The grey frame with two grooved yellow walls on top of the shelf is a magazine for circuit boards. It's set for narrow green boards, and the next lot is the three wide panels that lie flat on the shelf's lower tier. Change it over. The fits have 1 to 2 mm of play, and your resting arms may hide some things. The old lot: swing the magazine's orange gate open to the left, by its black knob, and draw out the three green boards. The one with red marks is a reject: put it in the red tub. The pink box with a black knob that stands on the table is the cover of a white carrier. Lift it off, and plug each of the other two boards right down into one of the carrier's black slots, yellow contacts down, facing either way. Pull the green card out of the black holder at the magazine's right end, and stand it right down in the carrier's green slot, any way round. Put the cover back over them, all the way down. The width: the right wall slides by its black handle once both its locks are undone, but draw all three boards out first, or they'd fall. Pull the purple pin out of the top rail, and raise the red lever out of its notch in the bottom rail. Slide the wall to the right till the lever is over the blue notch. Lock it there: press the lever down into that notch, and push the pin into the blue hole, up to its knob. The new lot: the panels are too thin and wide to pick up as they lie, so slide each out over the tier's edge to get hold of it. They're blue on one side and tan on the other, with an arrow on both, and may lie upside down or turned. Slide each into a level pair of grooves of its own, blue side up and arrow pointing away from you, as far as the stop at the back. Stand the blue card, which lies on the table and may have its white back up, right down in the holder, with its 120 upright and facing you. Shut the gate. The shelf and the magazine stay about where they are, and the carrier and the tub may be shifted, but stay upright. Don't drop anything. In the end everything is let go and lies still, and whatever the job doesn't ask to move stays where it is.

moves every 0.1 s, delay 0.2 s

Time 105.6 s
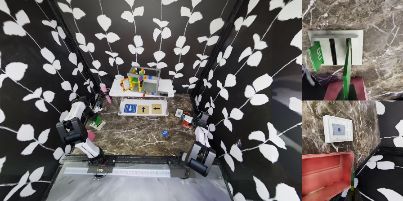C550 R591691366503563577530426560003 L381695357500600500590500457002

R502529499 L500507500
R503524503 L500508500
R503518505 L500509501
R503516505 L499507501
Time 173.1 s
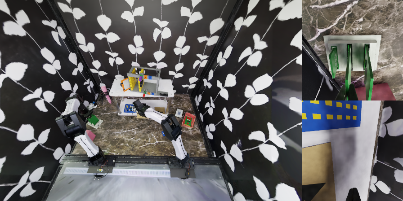C550 R483695394499569573500427569000 L365698367501600502590500457002

R501503501
R501503501
R500503501
R500503500
R500502500
R500503500
R500503500
R501503485500502500500 L500502499500500500515
R503502470501503500500 L500502499500500500515
R505501470501503500500 L500500499500500500512
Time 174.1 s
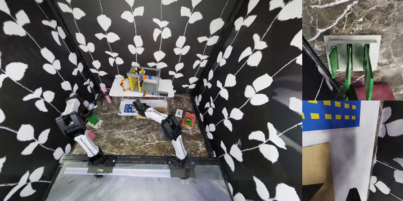C550 R483696395499568573500427568000 L365698367501600502590500457004

R501493464502503501500 L500496501
R499487463504504503500 L500495501
R502490469503504503500 L499495501
R501484469505505506536 L499485500
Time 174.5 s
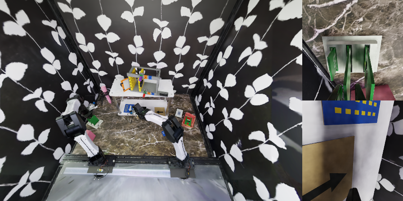C550 R485698385501570572499428570000 L365700367501600502590500457017

R502477470507507510536 L499474500
R502465472510510515522 L499466494499498501500
R500455478512511520500 L500464486498496502500
R500452486513512521500 L502471470498492506523
